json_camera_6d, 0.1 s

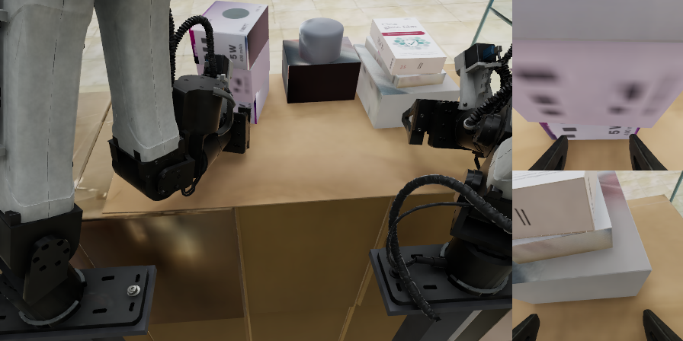R 296 -85 601, -10 -27 96, 99 5 11, 94. L -46 -100 638, 23 -45 86, 97 14 -19, 56. Camera 409, -3 -71 -70
{"right": {"position": [0.296, -0.085, 0.601], "rotation": [0.076, -0.962, -0.261, 0.992, 0.048, 0.113], "gripper": 0.094}, "left": {"position": [-0.046, -0.100, 0.638], "rotation": [0.036, -0.883, -0.468, 0.972, 0.139, -0.188], "gripper": 0.056}}

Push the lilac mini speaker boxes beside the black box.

{"right": {"position": [0.294, -0.082, 0.601], "rotation": [0.077, -0.966, -0.248, 0.991, 0.048, 0.122], "gripper": 0.094}, "left": {"position": [-0.048, -0.098, 0.641], "rotation": [0.057, -0.886, -0.460, 0.973, 0.152, -0.173], "gripper": 0.056}}
